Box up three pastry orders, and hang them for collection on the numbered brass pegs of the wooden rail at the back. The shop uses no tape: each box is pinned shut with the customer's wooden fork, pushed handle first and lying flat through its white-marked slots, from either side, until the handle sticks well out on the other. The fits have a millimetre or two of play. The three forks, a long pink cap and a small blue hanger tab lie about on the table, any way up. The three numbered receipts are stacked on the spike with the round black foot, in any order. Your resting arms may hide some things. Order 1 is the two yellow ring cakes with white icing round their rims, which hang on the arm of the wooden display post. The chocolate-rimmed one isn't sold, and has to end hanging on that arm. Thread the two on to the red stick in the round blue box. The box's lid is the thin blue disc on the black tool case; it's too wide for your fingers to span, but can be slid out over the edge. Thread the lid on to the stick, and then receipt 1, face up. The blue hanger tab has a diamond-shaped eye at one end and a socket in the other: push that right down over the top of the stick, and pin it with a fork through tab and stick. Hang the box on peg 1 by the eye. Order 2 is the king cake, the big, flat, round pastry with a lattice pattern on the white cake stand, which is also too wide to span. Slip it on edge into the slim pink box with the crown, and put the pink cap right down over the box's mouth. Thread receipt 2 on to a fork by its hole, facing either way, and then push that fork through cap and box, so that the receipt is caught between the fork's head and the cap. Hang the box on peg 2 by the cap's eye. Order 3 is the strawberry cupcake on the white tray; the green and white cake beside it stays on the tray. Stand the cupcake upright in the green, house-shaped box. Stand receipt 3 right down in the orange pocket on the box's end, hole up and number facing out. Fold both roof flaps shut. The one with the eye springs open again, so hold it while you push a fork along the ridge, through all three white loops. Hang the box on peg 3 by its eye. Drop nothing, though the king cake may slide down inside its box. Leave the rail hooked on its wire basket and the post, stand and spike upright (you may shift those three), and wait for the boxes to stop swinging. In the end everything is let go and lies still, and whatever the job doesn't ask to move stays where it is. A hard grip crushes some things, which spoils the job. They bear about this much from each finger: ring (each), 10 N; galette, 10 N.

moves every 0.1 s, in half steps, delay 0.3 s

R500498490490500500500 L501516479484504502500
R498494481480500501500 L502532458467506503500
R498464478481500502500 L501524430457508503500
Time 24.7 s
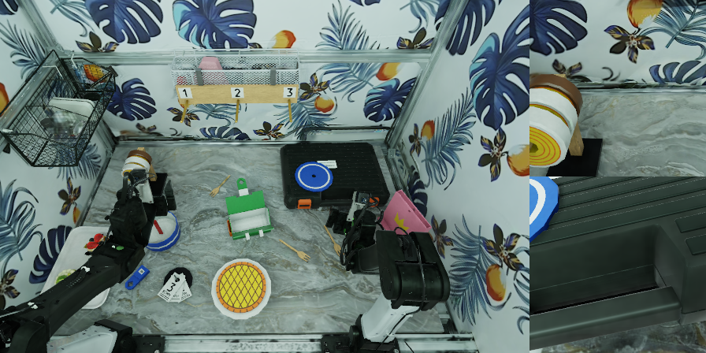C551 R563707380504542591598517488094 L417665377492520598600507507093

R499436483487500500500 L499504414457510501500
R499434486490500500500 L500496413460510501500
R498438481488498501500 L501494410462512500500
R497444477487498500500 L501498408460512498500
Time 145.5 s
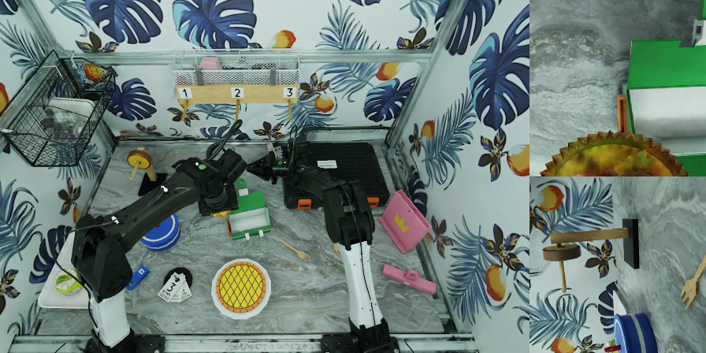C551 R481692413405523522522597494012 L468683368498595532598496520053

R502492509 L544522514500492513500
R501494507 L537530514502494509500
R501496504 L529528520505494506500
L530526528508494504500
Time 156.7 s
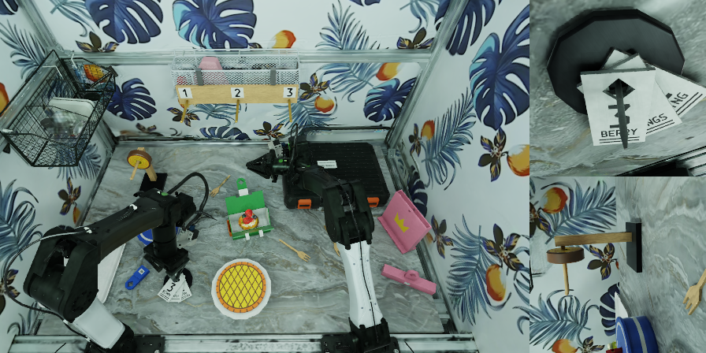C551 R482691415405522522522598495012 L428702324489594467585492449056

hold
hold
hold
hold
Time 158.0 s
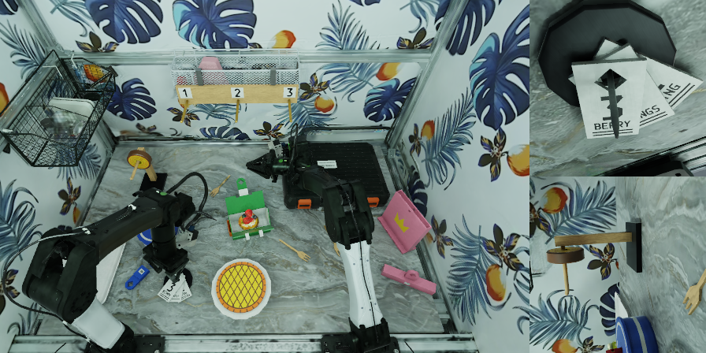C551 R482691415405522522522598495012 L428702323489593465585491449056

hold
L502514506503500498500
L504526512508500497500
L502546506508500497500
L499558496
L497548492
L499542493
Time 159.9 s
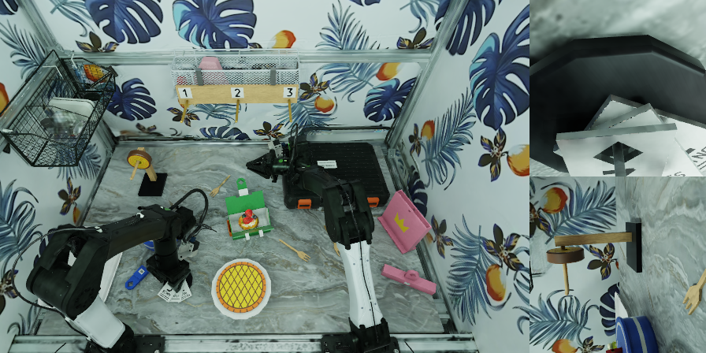C551 R482691415405522522522598495012 L427715321490594466585491449056

L500510490
L499508493
L498508491
L499506493
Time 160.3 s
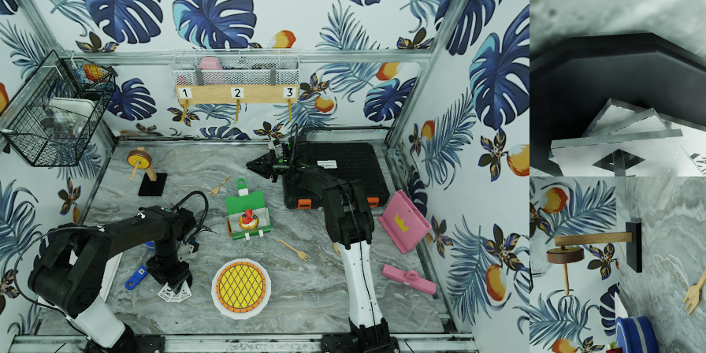C551 R482691415405522522522598495012 L427716320489593466585491449056

L501504494
hold
hold
hold
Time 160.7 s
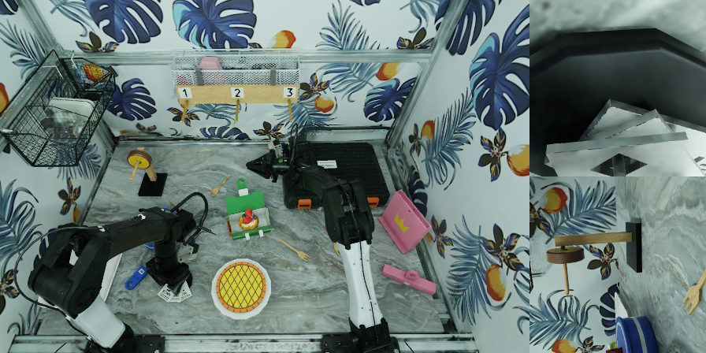C551 R482691415405522522522598495012 L427717320489593465586491449056

L500500497500498500495
L500500497500500500495
L500500500500500500493
L501498502500498500493
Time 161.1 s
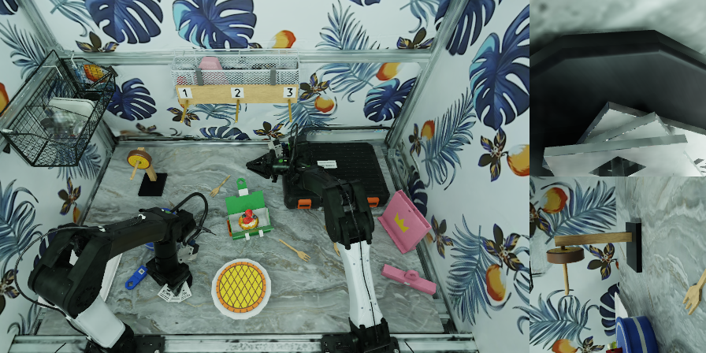C551 R482691415405522522522598495012 L427717320490593465586490449054

L501498502500498500493
L501498502500500500493
L501498502500500500493
L500498503500500500493
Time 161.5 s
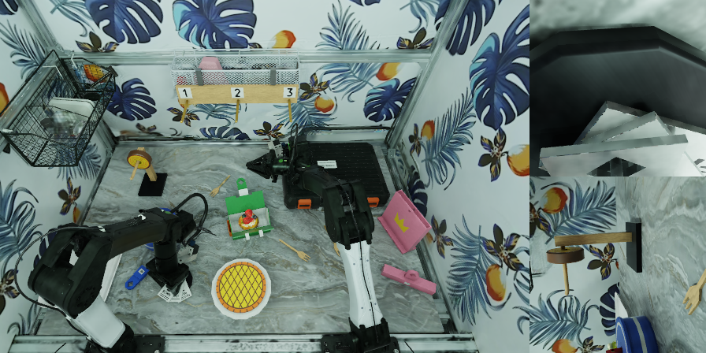C551 R482691415405522522522598495012 L427717319490593465586490449045

L500498503500500500495
L501498502500500500495
L501498502500500500506
hold
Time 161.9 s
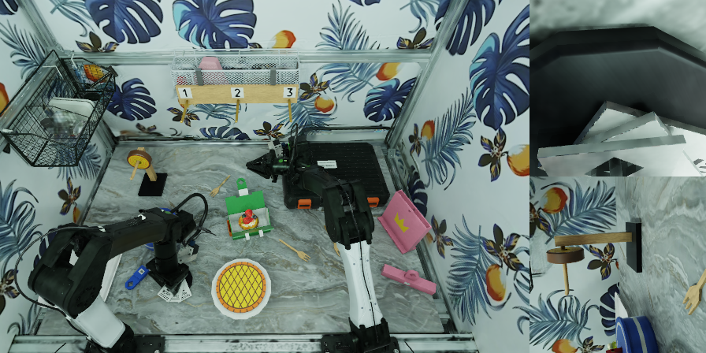C551 R482691415405522522522598495012 L427717319490593465586490449042

hold
hold
hold
hold
hold
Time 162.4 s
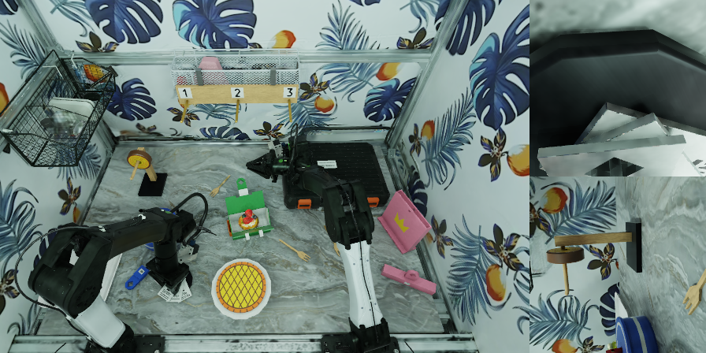C551 R482691415405522522522598495012 L427717320490593465586490449042

R509480480507500502500 L500486500502500499500
R519460460515498503500 L501470502
R532466434514502499500 L502462503
R539454426518506494500 L502460503
R538448432522506493500 L500464500
R533458436523510484500 L499466496
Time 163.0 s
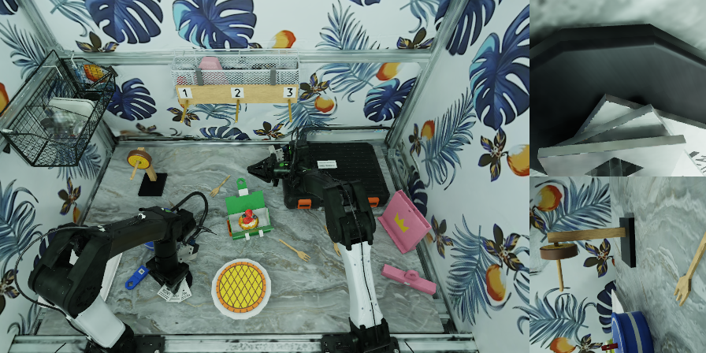C551 R484694409405524522523597492012 L427715320489593464586490449042

R532478431518514478500 L499466496
R530494422513516472500 L500464497
R522494444511512479500 L499472498
R518492442511512476500 L498468497
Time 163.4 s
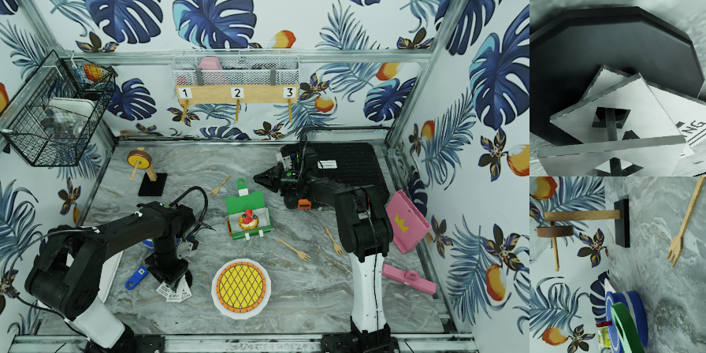C551 R490690397408529527529596496012 L427711320489593464586490450042

R514492430512512473500 L497464492
R516496408510514467500 L497456492502500499500
R511488430511510476500 L498464494
R516486436513512474500 L503462500503502495500
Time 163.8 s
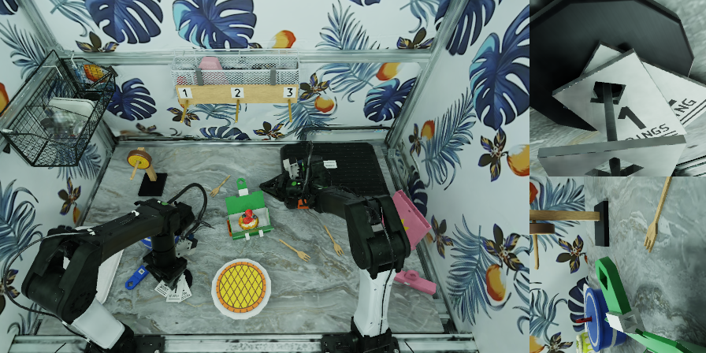C551 R494691388414539534540592496012 L427707320489593464586490450042

R522496431512514470500 L508462507508506491500
R525502412508516465500 L513456513512508486500
R521488407511514466500 L523458525519512480500
R521480410515514468500 L529464533523514474500
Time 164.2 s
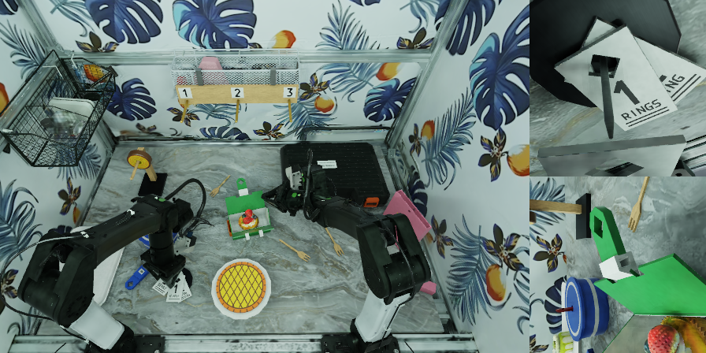C551 R496689377422547541551586498012 L428703320490593464586490450042

R521486420513514472500 L531472536525516473500
R520494423512512473500 L537474547530518466500
R520498428510512474500 L544472559536522459500
R519502437508510478500 L551474564540524453500
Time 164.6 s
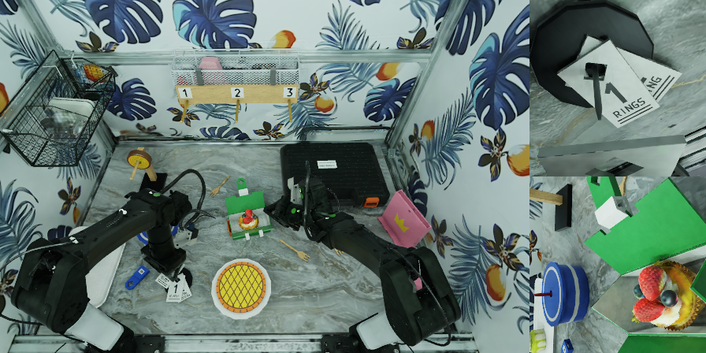C551 R497684363431554548562579502012 L431698324497596471582486445042

R517502448506508482500 L555474566542526449500
R514504463504506486500 L557474569543526448500
R509506473503502490500 L557474569543526448500
R507508479501502494500 L557474569546528448500
